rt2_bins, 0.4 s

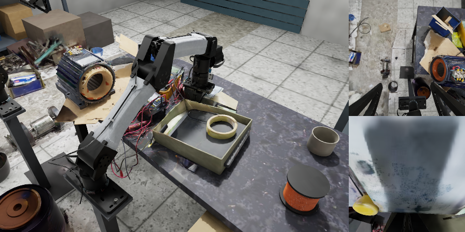R 473 -301 18, -9 -1 -100, 20 -98 -1, 7. L 279 342 293, 45 -2 -89, -1 -100 2, 95. Camera -205 -760 635, 59 50 -64, 64 -76 0

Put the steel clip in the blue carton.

0 137 133 184 129 94 131 248 128 128 128 128 128 128 0
